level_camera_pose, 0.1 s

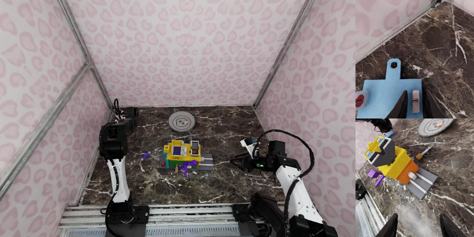R 283 712 349, -72 55 42, 68 46 57, 53. L -370 833 656, -55 70 45, 63 0 77, 26. Camera 874, 0 75 66, 100 0 0
R571678337428555542568546557053 L408708414445570545563500577026

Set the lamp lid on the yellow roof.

L408709414446571545564500577026
